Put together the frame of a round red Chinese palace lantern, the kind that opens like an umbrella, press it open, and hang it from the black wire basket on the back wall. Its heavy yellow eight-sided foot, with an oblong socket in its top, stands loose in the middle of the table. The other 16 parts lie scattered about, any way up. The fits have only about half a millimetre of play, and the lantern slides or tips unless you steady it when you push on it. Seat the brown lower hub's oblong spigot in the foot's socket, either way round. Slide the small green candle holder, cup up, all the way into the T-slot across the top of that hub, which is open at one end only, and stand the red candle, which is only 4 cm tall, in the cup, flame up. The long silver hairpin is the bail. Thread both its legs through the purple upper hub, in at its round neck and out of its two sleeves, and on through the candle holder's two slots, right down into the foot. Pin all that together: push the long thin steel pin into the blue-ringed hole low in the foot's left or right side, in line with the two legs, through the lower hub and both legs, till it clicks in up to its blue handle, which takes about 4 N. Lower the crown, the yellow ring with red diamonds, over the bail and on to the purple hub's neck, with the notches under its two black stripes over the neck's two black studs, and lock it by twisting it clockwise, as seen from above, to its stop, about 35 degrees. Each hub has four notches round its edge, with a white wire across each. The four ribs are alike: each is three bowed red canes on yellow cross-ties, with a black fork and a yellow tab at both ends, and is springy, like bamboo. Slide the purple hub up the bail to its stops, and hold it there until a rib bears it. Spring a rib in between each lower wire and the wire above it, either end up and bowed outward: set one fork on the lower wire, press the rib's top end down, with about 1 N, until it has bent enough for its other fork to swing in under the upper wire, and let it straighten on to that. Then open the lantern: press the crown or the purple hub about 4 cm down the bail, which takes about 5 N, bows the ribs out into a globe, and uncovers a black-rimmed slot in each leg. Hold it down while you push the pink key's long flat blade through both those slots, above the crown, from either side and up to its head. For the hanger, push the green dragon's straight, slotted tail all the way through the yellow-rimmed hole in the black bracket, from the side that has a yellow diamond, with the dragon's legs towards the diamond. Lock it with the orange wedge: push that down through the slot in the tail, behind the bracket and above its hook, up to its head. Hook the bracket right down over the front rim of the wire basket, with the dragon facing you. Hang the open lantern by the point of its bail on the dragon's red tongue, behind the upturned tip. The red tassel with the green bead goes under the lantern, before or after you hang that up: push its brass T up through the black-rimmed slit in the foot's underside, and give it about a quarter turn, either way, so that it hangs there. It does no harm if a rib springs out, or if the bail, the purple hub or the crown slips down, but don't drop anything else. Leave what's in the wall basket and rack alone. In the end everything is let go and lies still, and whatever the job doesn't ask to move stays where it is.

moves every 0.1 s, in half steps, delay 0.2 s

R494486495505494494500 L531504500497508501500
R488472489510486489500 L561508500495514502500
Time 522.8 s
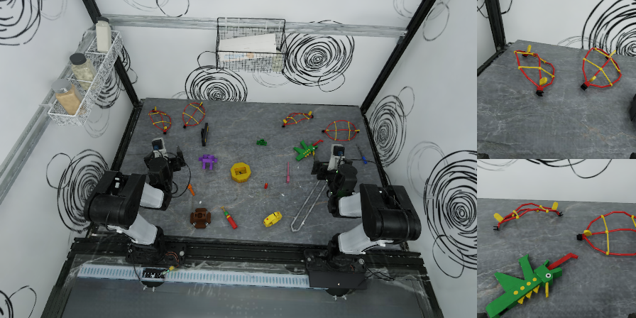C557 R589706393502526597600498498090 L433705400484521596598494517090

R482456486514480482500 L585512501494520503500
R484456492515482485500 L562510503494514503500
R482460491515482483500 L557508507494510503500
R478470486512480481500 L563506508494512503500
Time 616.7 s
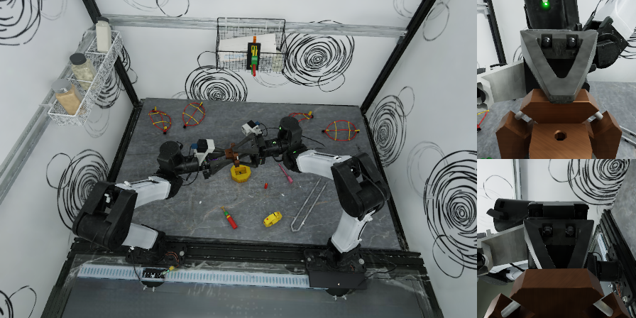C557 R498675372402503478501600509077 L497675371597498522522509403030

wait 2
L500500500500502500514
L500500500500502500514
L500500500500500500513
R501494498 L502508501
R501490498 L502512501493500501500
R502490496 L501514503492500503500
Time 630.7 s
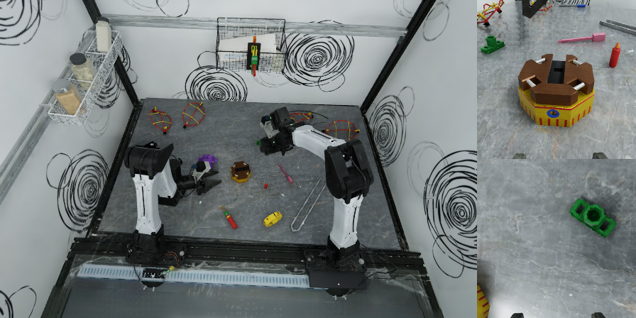C557 R534720410467586538588514545038 L484727381593518531532500405043

R500462547551482511500
R499464538545484510500
R499462533538488509500
R497462532534490509500
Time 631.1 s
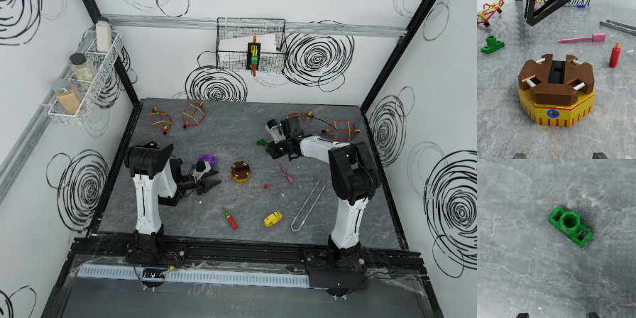C557 R538723412462579548585509552038 L484727381593518531532500405043

R498460530532490508500
R497460528530490507500
R498464526528492508500
R499466524528492508500
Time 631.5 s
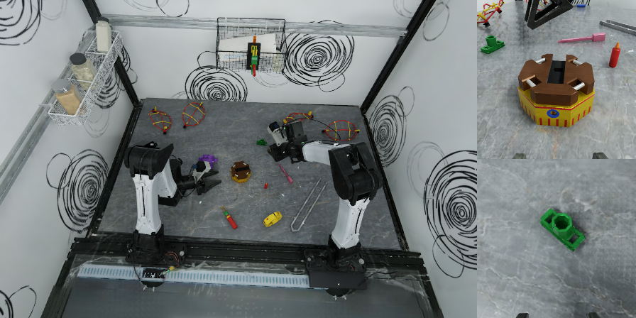C557 R540725413461575553584506554038 L484727381593518531532500405043

R497464523524492506500
R493462523521492507500
R490458524520494506500
R489462521517494507500
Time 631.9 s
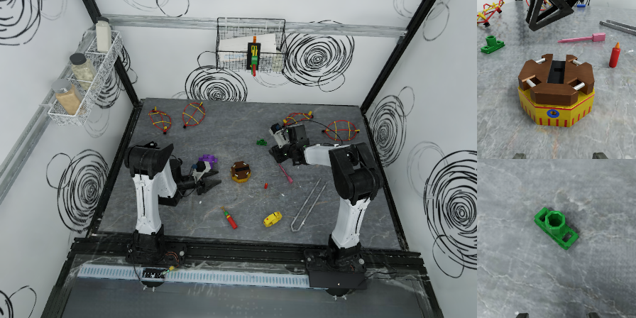C557 R541725414460573556583504555038 L484727381593518531532500405043

R491464518515494506500
R491464518515494506500
R493468514513496505500
R494474511510498503500
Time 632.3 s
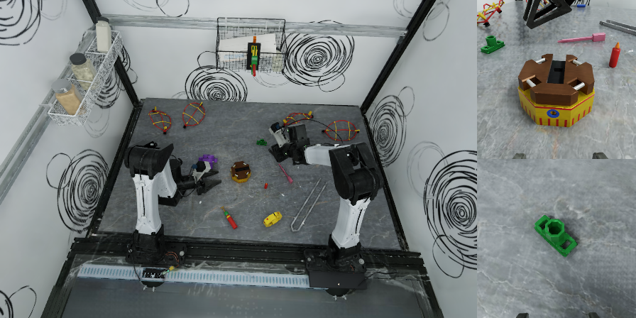C557 R540724415458570557582503557038 L484727381593518531532500405043

R496484507506498501500
R499496502
hold
hold
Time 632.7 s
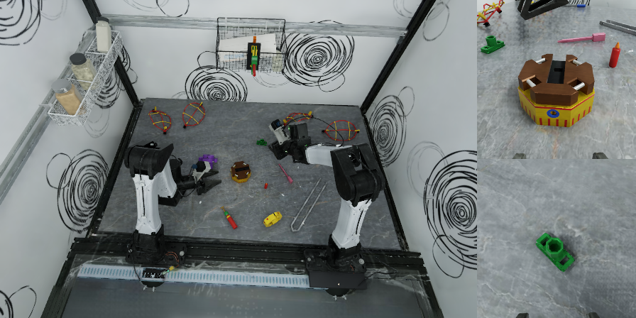C557 R540720417456567560581501558038 L484727381593518531532500405043

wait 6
R486514513506500505500
R470524527512500511500
R465534533516500513500
R467546533513502514500
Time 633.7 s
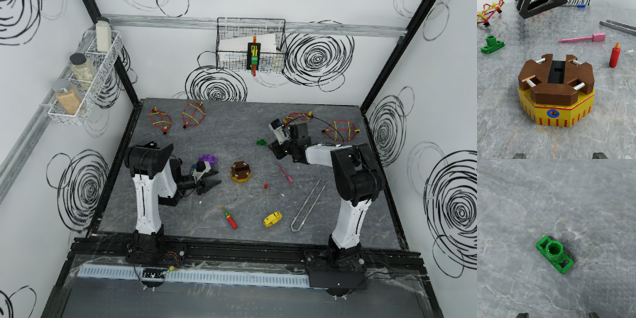C557 R539719419455563563581500558038 L484727381593518531532500405043

R467538525510500512500
R468528522510500512500
R472522519508500511500
R472522519509500509500
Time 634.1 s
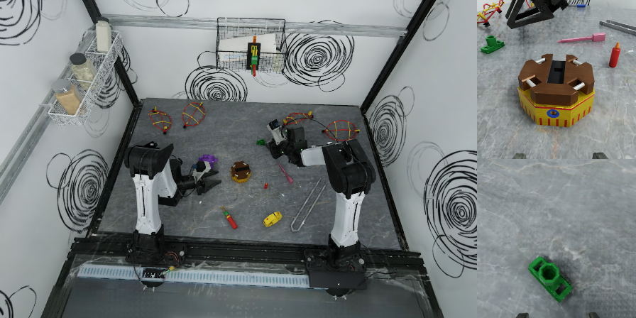C557 R536724423453558567582500557038 L484727381593518531532500405043

R471524521509500509500
R470524523507500508500
R471522526505500507500
R473514526503500506500
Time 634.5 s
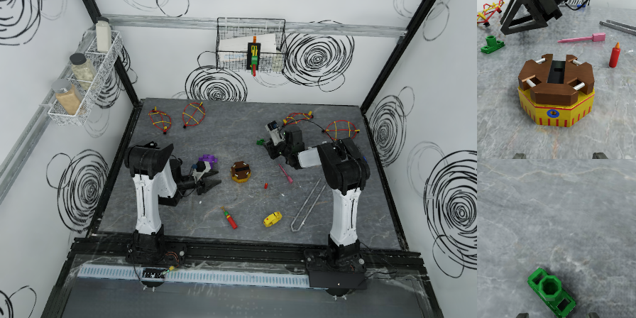C557 R534727425451554569582501557038 L484727381593518531532500405043

R474512525504500505500
R476516521
R477522518
R479524514
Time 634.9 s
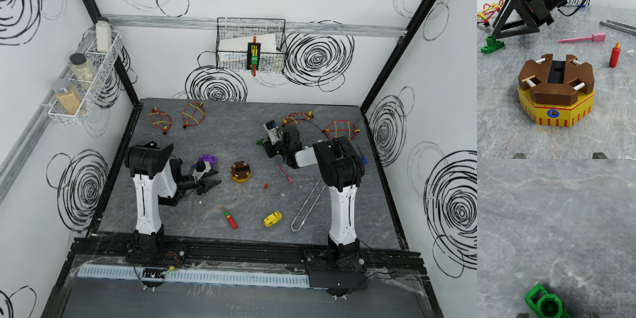C557 R532727429450551570582500558038 L484727381593518531532500405043

R482522513
R484520510
R486518506
R488520505
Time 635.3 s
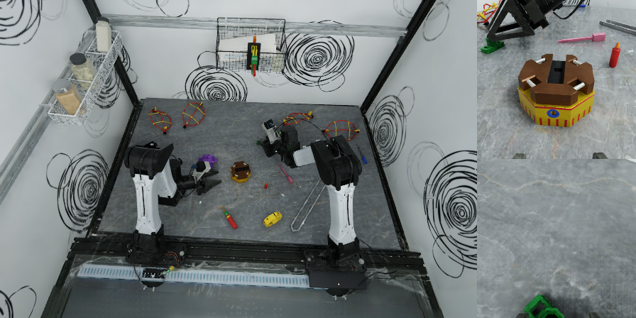C557 R531728430450551570581500558038 L484727381593518531532500405043

R488518505
R488518505
R490516502
R495508502
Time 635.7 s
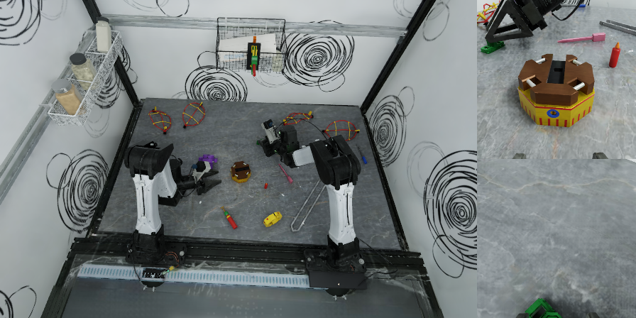C557 R529730430449551570581501558038 L484727381593518531532500405043

R500500504
R502498505502502501462
R503498504502502501462
R502502501500500500483
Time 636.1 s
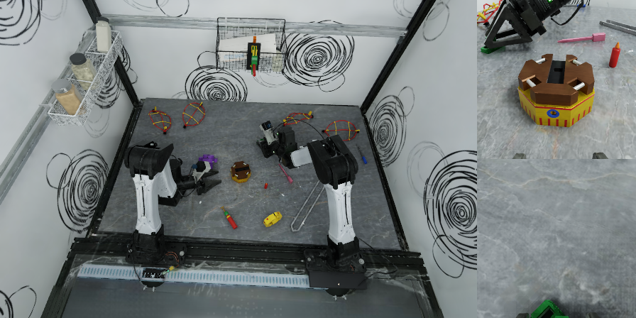C557 R528730430449551570581502558018 L484727381593518531532500405043

R503502499500500500483
R503502499500500500483
hold
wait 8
R501504498
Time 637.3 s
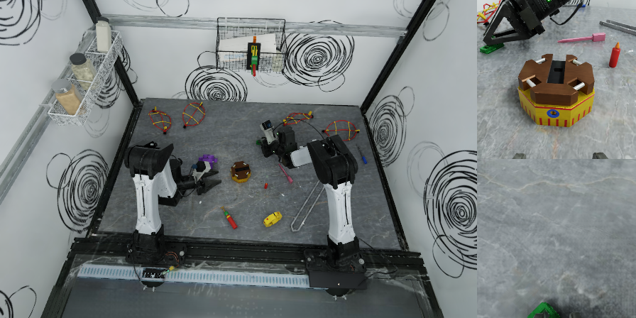C557 R528730431449550570582502558017 L484727381593518531532500405043

hold
R501504498
hold
R500482491498498499490 L512484506496492507460
R499462484498496499490 L527470514493484514460
R496460455498486499490 L530486520493476521478
R493458427500478500490 L529516517493474523500
R490458420502474501490 L514554516485472524500
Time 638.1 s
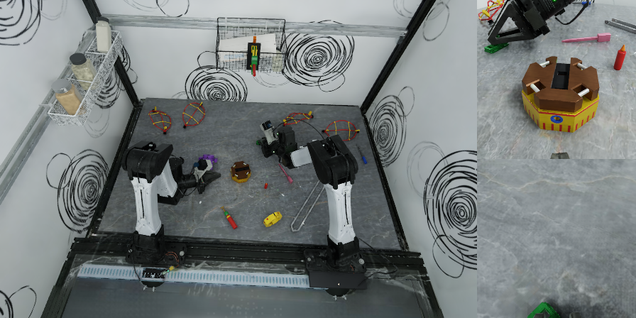C557 R529730429449551569581502558017 L488722383591521535535502406000

R481456418505468503490 L516552517486476518500
R479452419510466503490 L525536517491482513500
R477450423512466504490 L529518517496488507500
R475448422513466505490 L519506519498490504500
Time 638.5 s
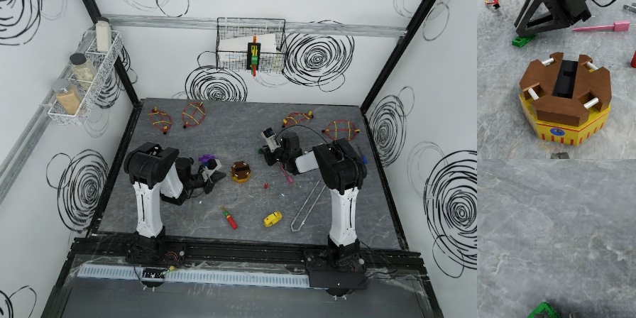C557 R529730415443554561574503567017 L492729383585533540543500410000

R473448425512466506490 L508502515499492502500
R473450430512468506490 L501502512499494502500
R474454441511472506490 L501502507
R469458455511476506490 L503500506
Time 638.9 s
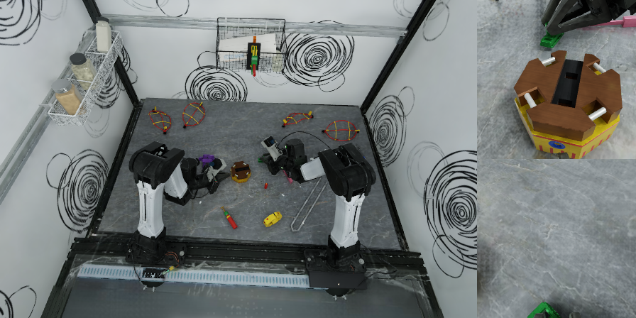C557 R529728403435554554565503576017 L494730385584534543545501411000

R465462464509480505490 L503500506
R464464470509484505490 L504500505
R466464474509486505490
R473464477509488505490
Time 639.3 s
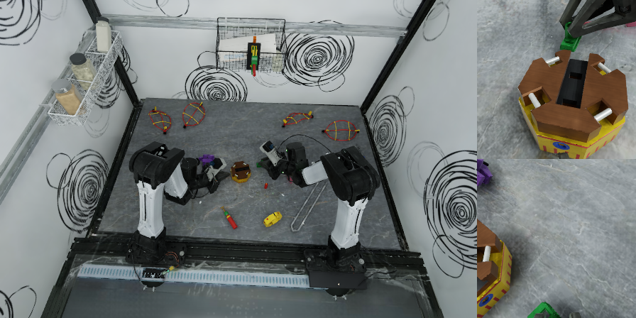C557 R525727398431553550559502580017 L494730386583534544546501411000

R476464481507490504490
R480466483507492504490
R480468483506492505490
R480470483506492505490
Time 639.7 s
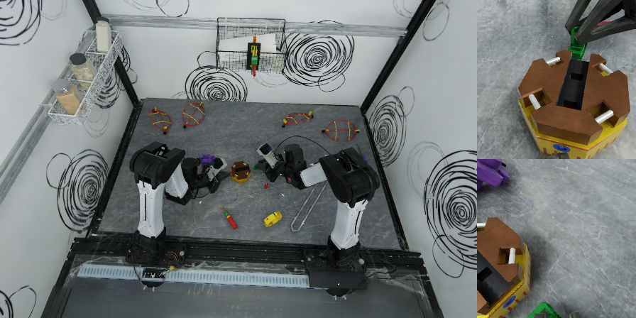C557 R523726395429552548557502582017 L494730386583534544546501411000

R482470486504492505490
R485470490507494504490
R488470494507494504490
R489470494504496505490
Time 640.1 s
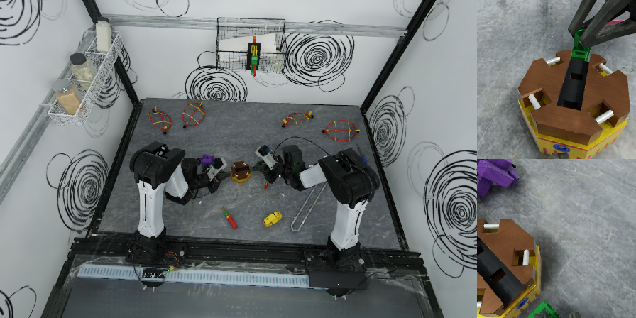C557 R522726394429552547556502583017 L494730386583534544546501411000

R489468494504496505490
R489470494504496505490
R492474494505496503490
R495488493
R499500493
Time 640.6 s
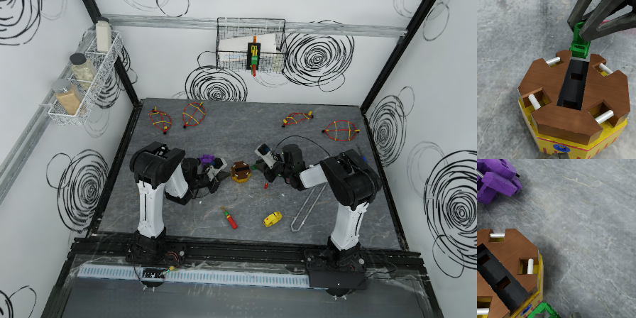C557 R521722394427549548555500584017 L494730386583534544546501411000

R500506496
R499504497
R501504498
R501504498
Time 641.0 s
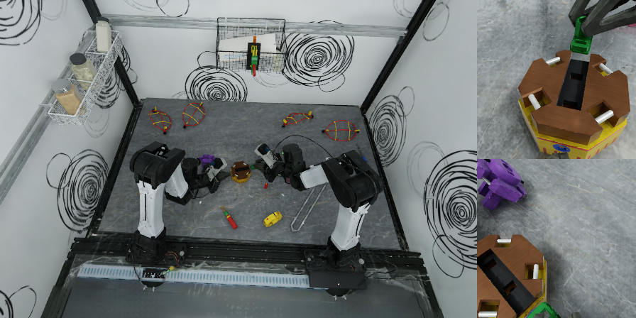C557 R520722394427549548554500584017 L494730386583534544546501411000

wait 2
R495502497496498498490
R489502494496498495490
R487500495497498494490
R487494503
R494488511
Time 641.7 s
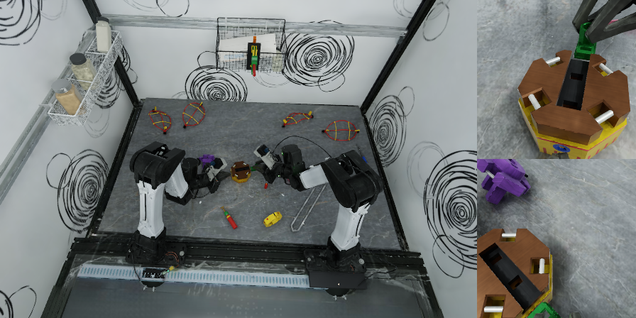C557 R519724391427552544553502585017 L494730386583534544546501411000

R494484515
R494482515
R493480517
R494482515506502501490
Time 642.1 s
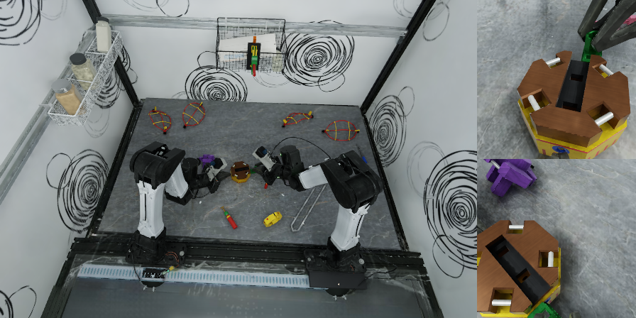C557 R519725391428554543553503585017 L494730386583534544546501411000

R496484512
R499492506
R502498505
R503500504
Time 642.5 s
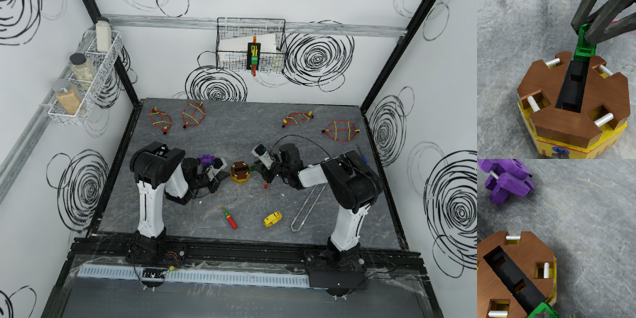C557 R518722392427552545553501585017 L494730386583534544546501411000

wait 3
R493500501
R487500500
R485500499
R482502495
R482502495
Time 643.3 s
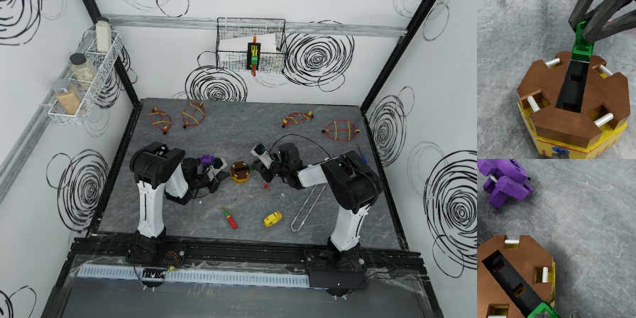C557 R517722392428552545553499585017 L494730386583534544546501411000

R478502495
R479502496
R485502499
R491502500
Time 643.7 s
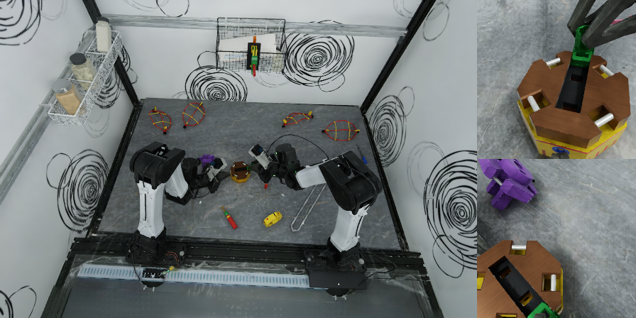C557 R515722392428553546553499585017 L494730386583534544546501411000

R493504501
R493504501
R493504501
R494504499
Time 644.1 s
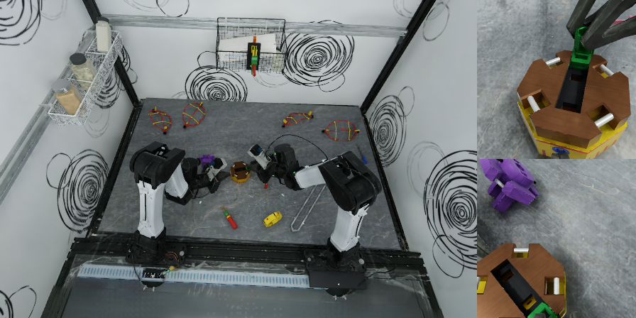C557 R515722392429553546554499584017 L494730386583534544546501411000

R494506499
R496504500
hold
hold
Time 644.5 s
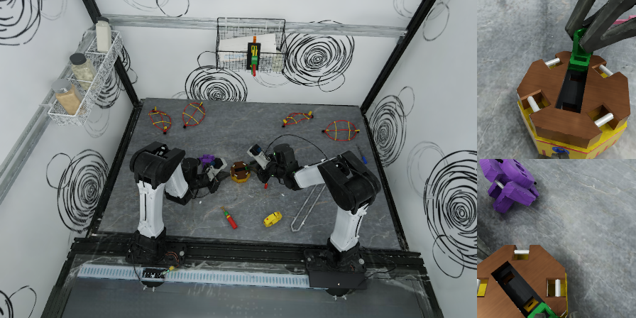C557 R514722392428553546554500584017 L494730386583534544546501411000

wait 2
R482500495
R468500492
R460500490
R473500495
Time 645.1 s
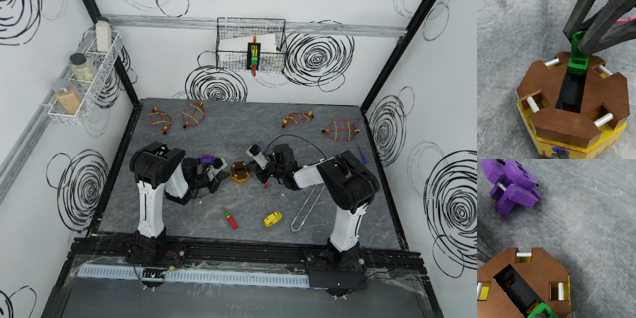C557 R511722391427552545553501585017 L494730386583534544546501411000

R481502497
R485502499
R483500498
R483500498
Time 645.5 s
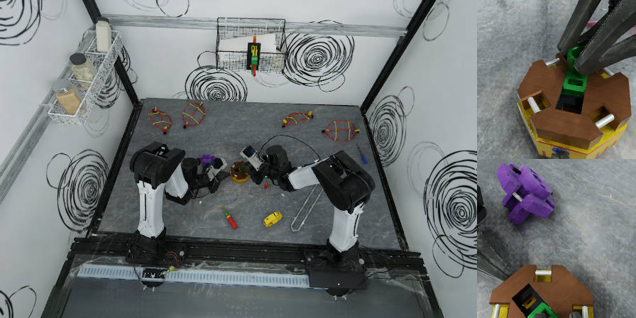C557 R507722390427552544552501585017 L494730386583534544546501411000

R485500499
R488500501
R490500502
R491500500
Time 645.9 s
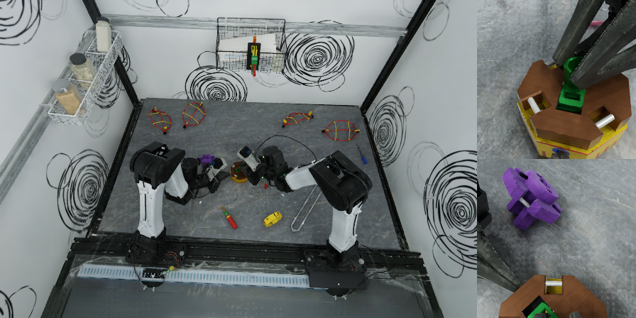C557 R504722389427552544552501585017 L494730386583534544546501411000

R495500502
hold
hold
hold
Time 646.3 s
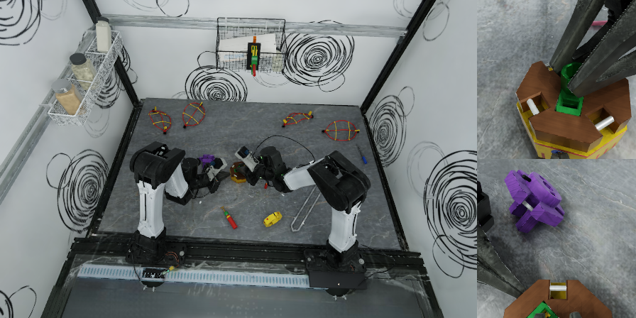C557 R503722389427552545553501585017 L494730386583534544546501411000

R499500502501502498521
R499500502501502498521
R500500500501502498518
R505506498
R510510498
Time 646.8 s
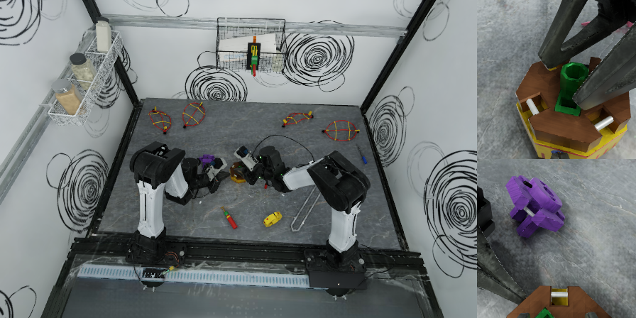C557 R501721389427551545552500585037 L494730386583534544546501411000

R508510497
R508510497
R507510495
R507510495
